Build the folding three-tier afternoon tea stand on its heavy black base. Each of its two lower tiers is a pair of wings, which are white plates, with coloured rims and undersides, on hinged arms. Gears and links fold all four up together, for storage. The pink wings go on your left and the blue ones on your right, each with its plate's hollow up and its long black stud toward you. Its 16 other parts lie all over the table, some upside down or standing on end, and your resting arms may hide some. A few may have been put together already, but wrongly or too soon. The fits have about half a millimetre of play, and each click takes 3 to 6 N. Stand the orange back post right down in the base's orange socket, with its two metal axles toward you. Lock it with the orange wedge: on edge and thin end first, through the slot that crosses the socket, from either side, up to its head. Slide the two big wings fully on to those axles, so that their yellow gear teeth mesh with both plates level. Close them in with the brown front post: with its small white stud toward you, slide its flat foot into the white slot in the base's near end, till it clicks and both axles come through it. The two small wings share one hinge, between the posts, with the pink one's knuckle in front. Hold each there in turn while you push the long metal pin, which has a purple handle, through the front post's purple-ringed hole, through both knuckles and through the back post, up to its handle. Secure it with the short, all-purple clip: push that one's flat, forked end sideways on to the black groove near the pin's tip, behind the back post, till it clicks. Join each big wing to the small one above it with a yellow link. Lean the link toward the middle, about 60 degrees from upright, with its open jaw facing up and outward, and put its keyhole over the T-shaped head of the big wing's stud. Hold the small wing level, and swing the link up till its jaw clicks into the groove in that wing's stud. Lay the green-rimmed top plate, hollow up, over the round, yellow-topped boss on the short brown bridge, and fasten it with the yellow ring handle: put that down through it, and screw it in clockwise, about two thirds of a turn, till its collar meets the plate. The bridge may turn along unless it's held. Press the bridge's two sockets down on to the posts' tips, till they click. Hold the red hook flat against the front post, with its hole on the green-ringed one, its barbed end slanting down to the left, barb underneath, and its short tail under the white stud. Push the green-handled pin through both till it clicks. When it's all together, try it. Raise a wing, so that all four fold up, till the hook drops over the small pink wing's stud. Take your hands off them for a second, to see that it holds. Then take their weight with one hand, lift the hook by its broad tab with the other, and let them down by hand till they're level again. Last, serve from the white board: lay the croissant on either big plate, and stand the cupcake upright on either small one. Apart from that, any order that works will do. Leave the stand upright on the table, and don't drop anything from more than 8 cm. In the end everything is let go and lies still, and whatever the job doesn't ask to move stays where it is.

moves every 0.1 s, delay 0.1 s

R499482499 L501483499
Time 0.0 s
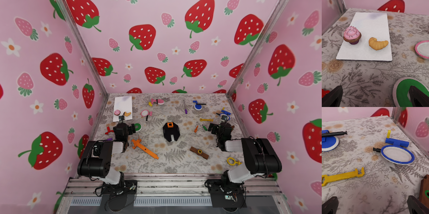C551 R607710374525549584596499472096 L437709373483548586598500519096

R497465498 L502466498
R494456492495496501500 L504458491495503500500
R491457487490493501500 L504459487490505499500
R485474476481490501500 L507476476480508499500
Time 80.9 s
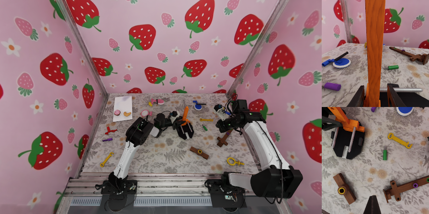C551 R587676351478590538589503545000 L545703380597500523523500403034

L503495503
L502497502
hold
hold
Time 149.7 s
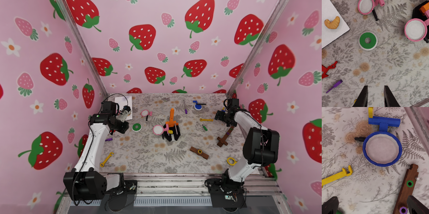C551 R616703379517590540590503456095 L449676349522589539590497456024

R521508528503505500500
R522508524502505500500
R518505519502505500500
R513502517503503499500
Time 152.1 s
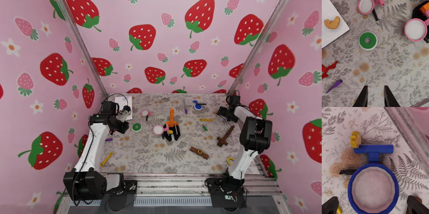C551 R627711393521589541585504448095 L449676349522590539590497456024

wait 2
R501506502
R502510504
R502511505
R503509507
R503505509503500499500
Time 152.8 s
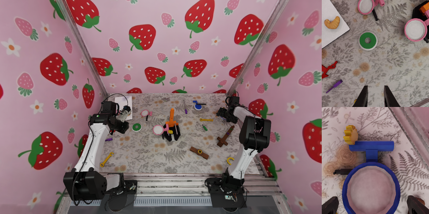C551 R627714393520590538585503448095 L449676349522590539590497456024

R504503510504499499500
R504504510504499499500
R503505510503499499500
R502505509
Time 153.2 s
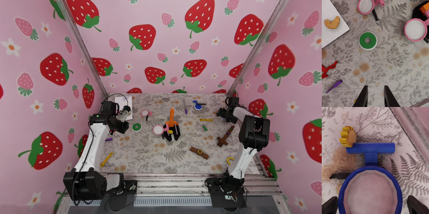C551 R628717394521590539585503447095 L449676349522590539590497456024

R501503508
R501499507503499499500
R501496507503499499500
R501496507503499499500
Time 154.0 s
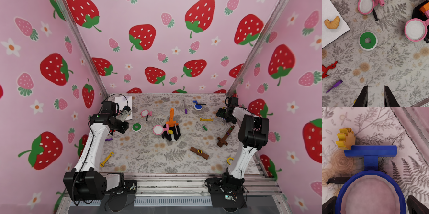C551 R629718395521589540585503447095 L449676349522590539590497456024

R500498502
hold
hold
hold
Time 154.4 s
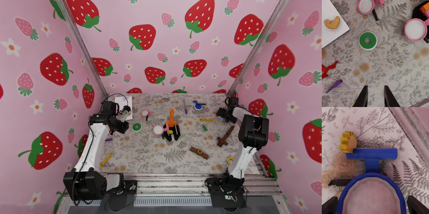C551 R629718396521589541585503448095 L449676349522590539590497456024

R499500500500500500460
R499499500500500500460
R499500500500500500460
R499499500500500500460
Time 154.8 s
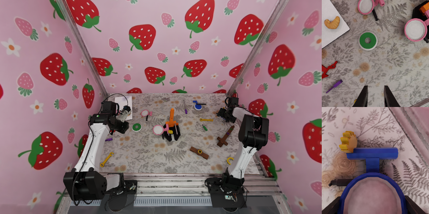C551 R629718396521589541585503448081 L449676349522590539590497456024

R500500500500500500460
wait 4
R499488499
R499477498
R491467484501493501490
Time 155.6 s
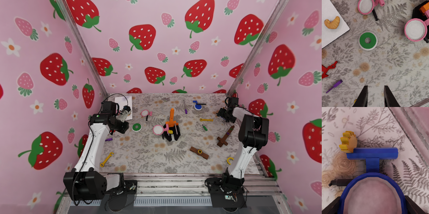C551 R629717396521589540585503448081 L449676349522590539590497456024

R483460470503486501490
R475460460504481501490
R471466459504478502490
R476479470503481502490
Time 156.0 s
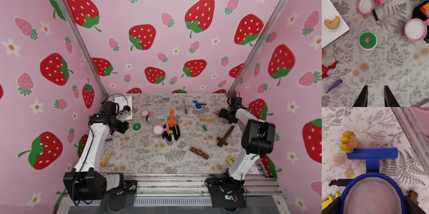C551 R625707388517588544591504458081 L449676349522590539590497456024

R473488470502479503490
R470491468502477503490
R475492474502481503490
R472488477504479503490
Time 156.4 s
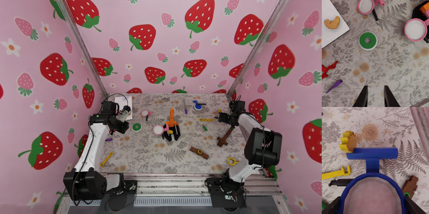C551 R618704379507588548597505476081 L449676349522590539590497456024

R468489478504477503490
R463493472504473504490
R461493471504472504490
R460494472504471505490
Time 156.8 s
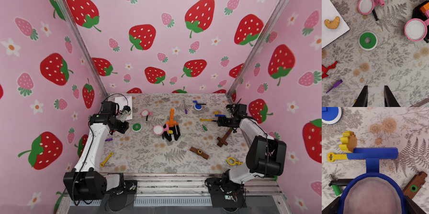C551 R611701372496586551600507496081 L449676349522590539590497456024

R459496472504470505490
R457498472504470505490
R456499472504469505490
R455499472504469505490
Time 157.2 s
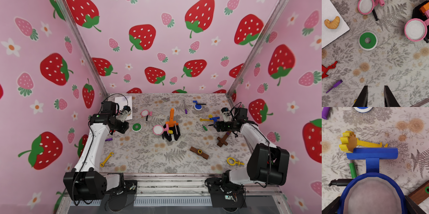C551 R602700365482584551597508521081 L449676349522590539590497456024

R455499472504469506490
R455499470504469506490
R455499469504469506490
R456499469504469506490
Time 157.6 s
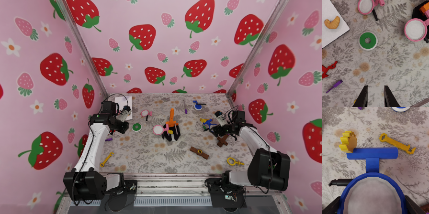C551 R592700359468582547588508547081 L449676349522590539590497456024

R456499468503470507490
R456499468503470507490
R456499467503470507490
R457500466502470508490
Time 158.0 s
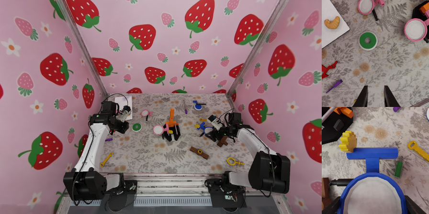C551 R582701353455580539571506570081 L449676349522590539590497456024

R458500466502470508490
R458502467502470508490
R458503467501471508490
R459507469500471508490
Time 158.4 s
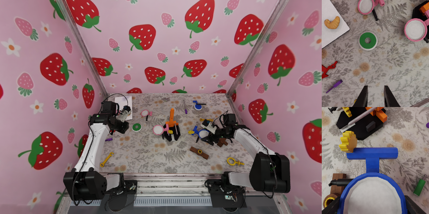C551 R571701347444578529549503587081 L449676349522590539590497456024

R460510470499472508490
R461514474498472508490
R462514477499472508490
R463517483500473508490
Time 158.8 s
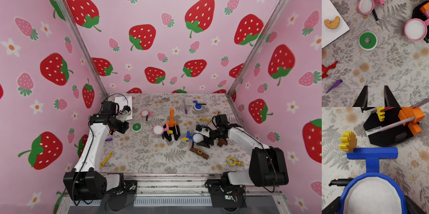C551 R561705342437577513523502597081 L449676349522590539590497456024

R466514490502475508490
R472507496503480508490
R477503501502484508490
R481501502501488508490
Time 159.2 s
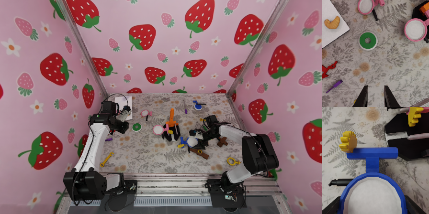C551 R553712340435576499500502600081 L449676349522590539590497456024

R482501502500490508490
R485500497498492507490
R488497497497495507490
R490494498497497507490
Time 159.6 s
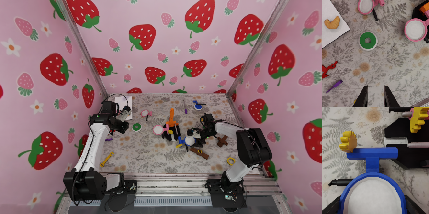C551 R550715343435576496491498600081 L449676349522590539590497456024

R491493499496498507490
R492493499496498507490
R493494499495499506490
R493495496494499506490
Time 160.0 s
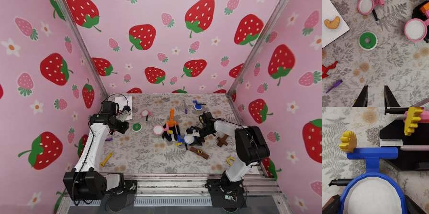C551 R550714346434575496490496599081 L449676349522590539590497456024

R494495493494499506490
R494495490493499506490
R494495489494499506490
R494494489494499506490
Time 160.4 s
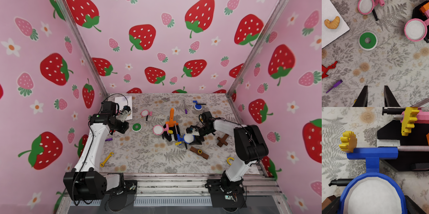C551 R549714348434575496490496599081 L449676349522590539590497456024

R494494489494499506490
R495495490494499505490
R496497492495499504490
R498498495497500502490
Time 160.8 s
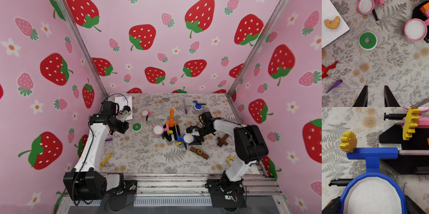C551 R548713346432573494489499599081 L449676349522590539590497456024

R499499498
hold
hold
hold
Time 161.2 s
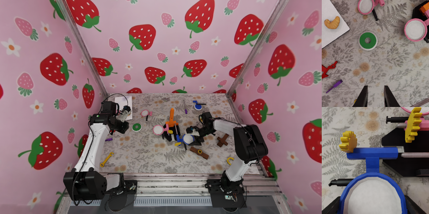C551 R548713345430571492489500599081 L449676349522590539590497456024

R501501501
R501502502
R501503502
R501503502
R501502502
R501502502
R501502502
R501502502
R501501502
R501500502
hold
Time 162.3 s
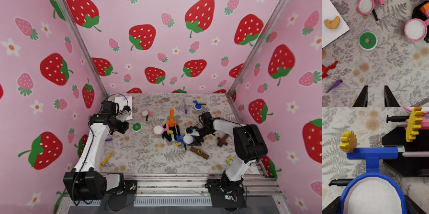C551 R548713345430571491489501599081 L449676349522590539590497456024

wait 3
R501501502
R500501504501501499490
R500501505
R500501505
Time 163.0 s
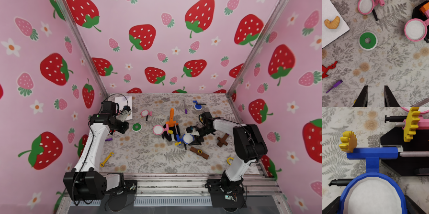C551 R548713346430571492489501599081 L449676349522590539590497456024

R500501504
R501501504
R501501502
R501501502
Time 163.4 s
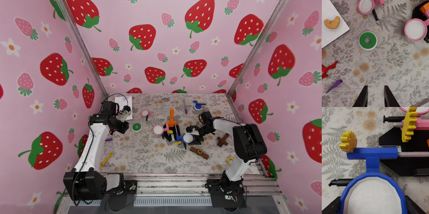C551 R548713347430571492489500599081 L449676349522590539590497456024

R501501502
R501502502
R501501503
R500501504
R500501504
R500500503
hold
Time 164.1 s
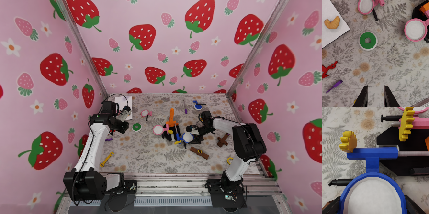C551 R548713348431572493490500599081 L449676349522590539590497456024

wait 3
R500501503
R500501506
R499500511
R499500514
R498499515
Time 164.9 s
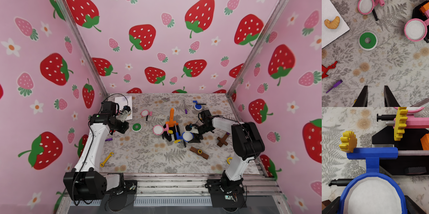C551 R547714351431572494490499599081 L449676349522590539590497456024

R498500514
R498500513
R499500513
R499500513
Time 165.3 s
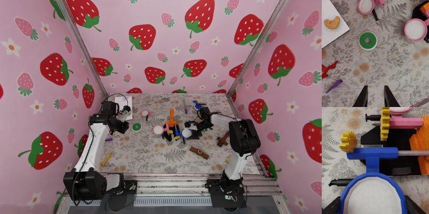C551 R547714357431572494490499600081 L449676349522590539590497456024

R499499512
R499499507
R499499506
R500500505
